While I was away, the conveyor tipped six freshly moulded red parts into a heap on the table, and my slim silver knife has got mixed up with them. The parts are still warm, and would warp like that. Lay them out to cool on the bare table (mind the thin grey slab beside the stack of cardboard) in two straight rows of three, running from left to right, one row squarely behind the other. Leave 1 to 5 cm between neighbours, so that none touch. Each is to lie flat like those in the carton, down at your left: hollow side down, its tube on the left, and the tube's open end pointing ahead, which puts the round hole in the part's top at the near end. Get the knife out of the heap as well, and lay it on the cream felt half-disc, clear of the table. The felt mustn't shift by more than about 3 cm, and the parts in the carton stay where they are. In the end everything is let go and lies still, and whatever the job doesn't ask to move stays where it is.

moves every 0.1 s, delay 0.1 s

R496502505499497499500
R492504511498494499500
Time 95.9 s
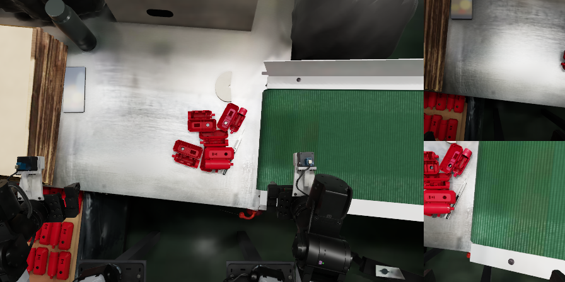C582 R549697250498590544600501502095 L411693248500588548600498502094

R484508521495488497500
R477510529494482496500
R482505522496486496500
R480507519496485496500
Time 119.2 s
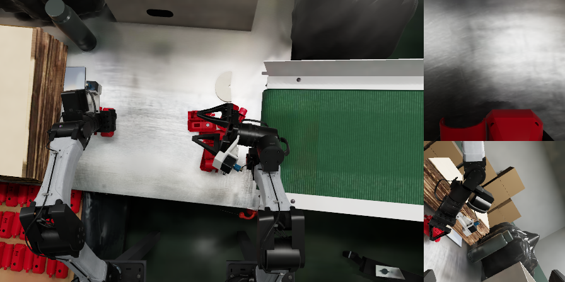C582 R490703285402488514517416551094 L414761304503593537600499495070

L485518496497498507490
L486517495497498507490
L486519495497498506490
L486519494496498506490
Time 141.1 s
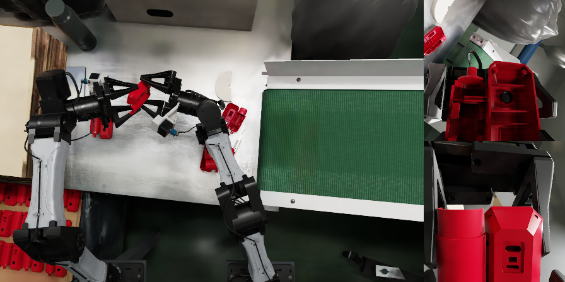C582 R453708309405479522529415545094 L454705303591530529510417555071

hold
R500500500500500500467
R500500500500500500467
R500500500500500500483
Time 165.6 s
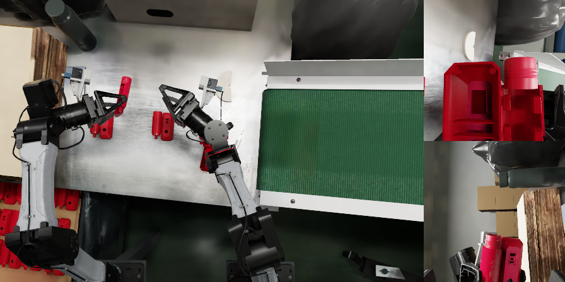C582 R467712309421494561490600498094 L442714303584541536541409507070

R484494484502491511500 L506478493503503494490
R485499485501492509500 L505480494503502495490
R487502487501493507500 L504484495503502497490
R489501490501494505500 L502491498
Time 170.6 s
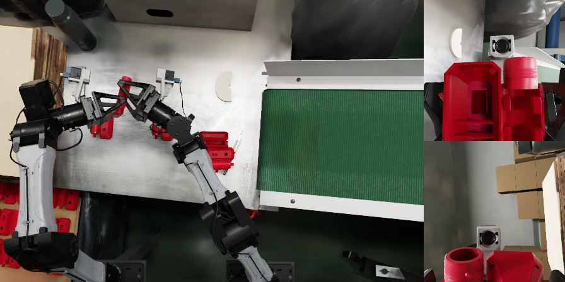C582 R441707310416480550474597495079 L444708301587535535537407503070

R500499500500500500483
R500498499501500500492
R500498499501500500492
R500498499501500500492
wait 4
L500500500500500500525
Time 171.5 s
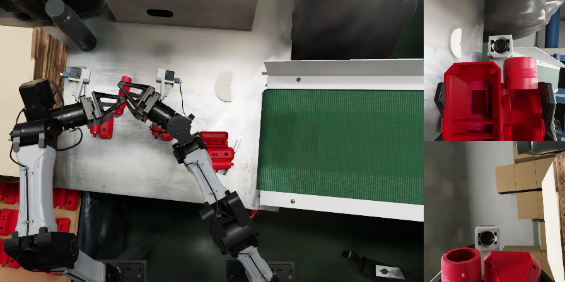C582 R441707310416481551474597495070 L444708301587535535537407502070

L500500500500500500525
L500500500500500500517
hold
hold
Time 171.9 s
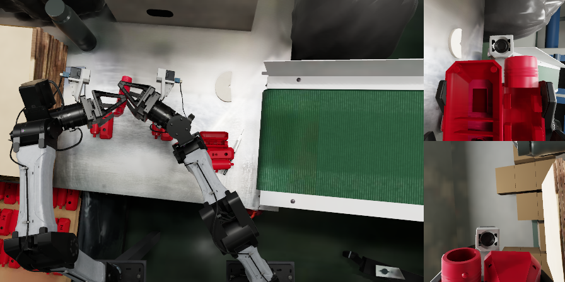C582 R441707311416480551475597496070 L444708301587535535537407503094

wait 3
L490497496
L480494493
R502504499499500499490 L468490487501499503500
R503509498497501497490 L460488482501498505500
R503510497497502497490 L468491480500499505500
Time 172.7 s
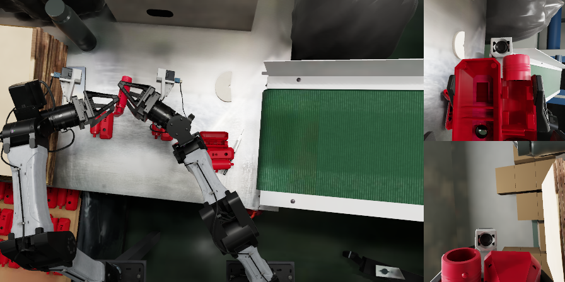C582 R441708311416481551475597496070 L437705300585536537539408502094

R493519502494504491490 L475497479501499510500
R482523507493505486490 L479503479501498515500
R481519508493505487490 L484503481501498515500
R478522509493506484490 L479497479504497518500
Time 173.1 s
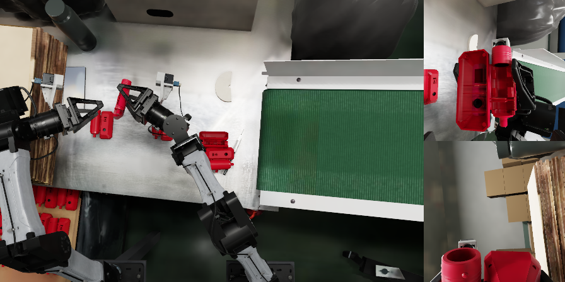C582 R436713310416491553484598491070 L428706296579546540549413503094

R479535510491508480490 L475493475505496521500
R485537510491507482490 L479491477505496518500
R485547507490507478490 L476492475505496520500
R485556505489507475490 L473495473504496523500
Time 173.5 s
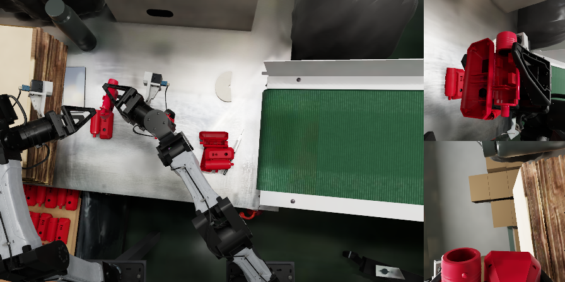C582 R430716310417503556495599488070 L422705292570556545562421501094

R484560501489506471490 L467497470503495526500
R484560495489505469490 L463496467503494528500
R489559489490503467490 L462495464503494529500
R494558486490503467490 L462495462502494529500
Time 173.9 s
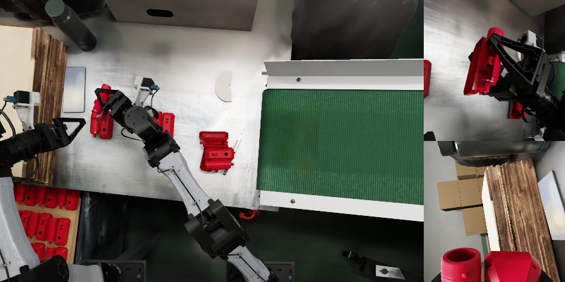C582 R422728308423528557521596480070 L412704284550570551580440504094

R500557484491502466490 L462495461500494530500
R504556482491501466490 L461495460499494530500
R508546487493501473490 L472497470498496522500
R510543484493500474490 L472497468497496521500
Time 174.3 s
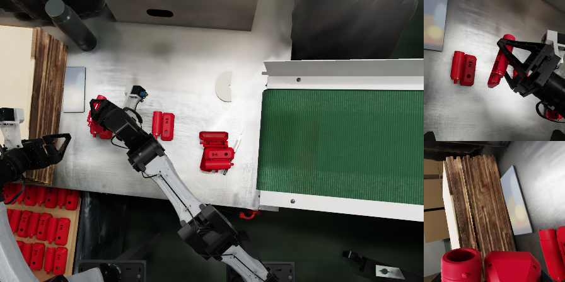C582 R419736304431548554543587477070 L403702276529579554592461508094

R512542482494499473490 L471497465496496522500
R511535486495499477490 L476498468497496518500
R511534481495498475490 L475494464497496520500
R513535477495497473490 L474492462496496521500
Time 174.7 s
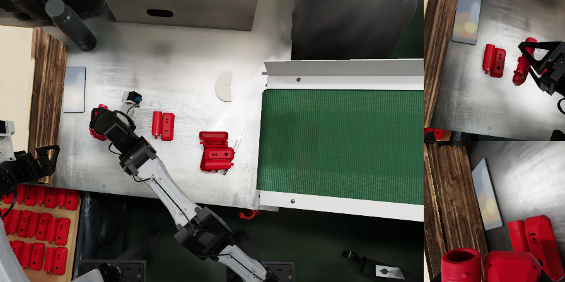C582 R420743298442564550561575476070 L395701267510584553597480513094

R517535473495495470490 L475493464496496520500
R519536469494494468490 L479494468496496517500
R523534467494493466490 L487497477497498511500
R526533467494493466490 L493499485497499507500
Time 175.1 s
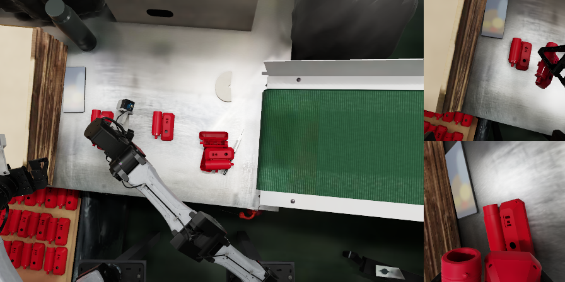C582 R420747291453575546576561479070 L389699261495586551599495516094

R531530466494492465490 L496501489498499504500
R534527465494491465490 L498501490
R536524465494490465490 L499500491
R538522466494490465490 L500498491
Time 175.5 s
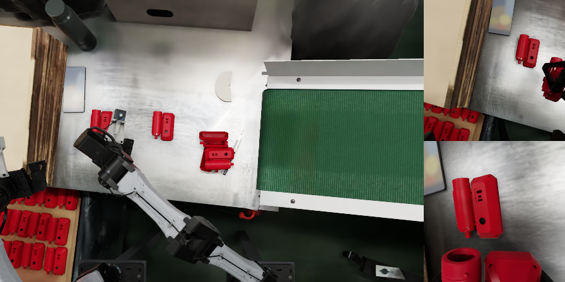C582 R424750281469586540591539487070 L388699259492587549599499517094

R536530472495491469490 L500497492
R533537479495493473490 L500498494
R529538486496496478490 L500500497
R525537492496498483490 L500502499
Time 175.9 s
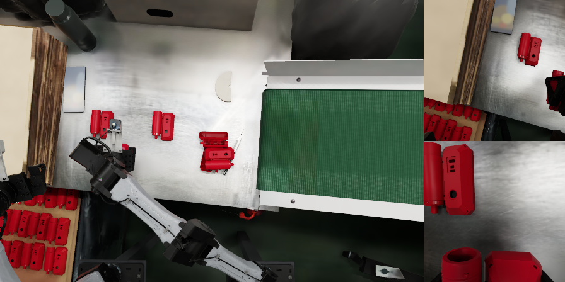C582 R429755274485592536598518497070 L388698257490586550598501517094

R521536495497500486490
R518533496497500489490
R515531498498501491490
R514526498499501492490
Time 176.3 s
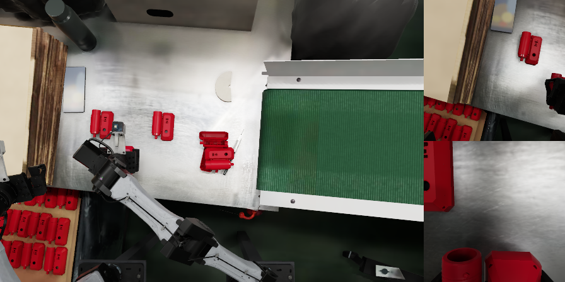C582 R431761273489593534599512498070 L388699257491586549598501517094

R513524499499501493490
R513523499499501493490
R512522500499501493490
R512521500499502493490
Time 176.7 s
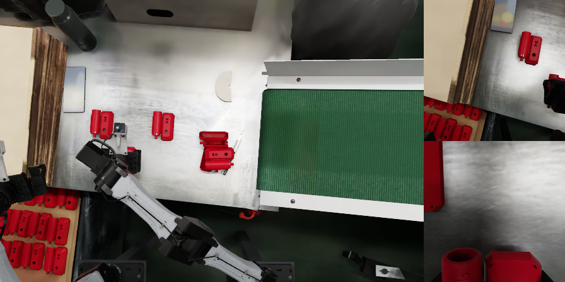C582 R431764273490593534599512498070 L388699257491586549598501517094

R513521499499502493490
R514520498499502492490
R514518498498502492490
R514516498499502493490
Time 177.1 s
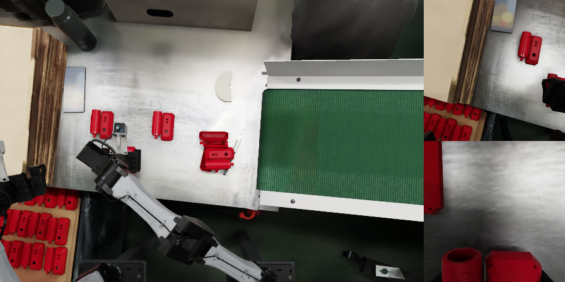C582 R431765273490593535599512498070 L388699257491586549598501517094

R514516498498502493490
R514515498499502493490
R512512498498501493490
R511510497498501494490
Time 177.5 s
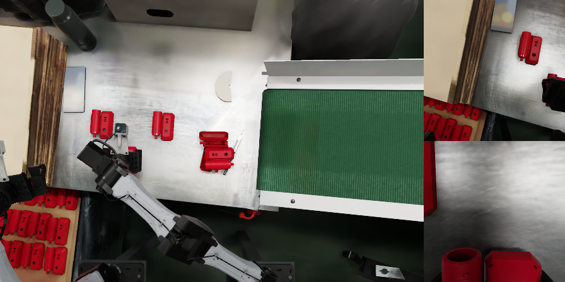C582 R432767273492593535599510498070 L388699257491586549598501517094

R508507498498501496490
R504500500
R502497500
R500497501
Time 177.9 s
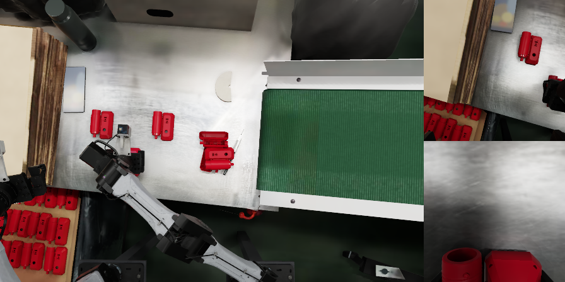C582 R434769272496594534600505497070 L388699257491586549598501517094

R499497501
R499497501
R498497501
R497498501
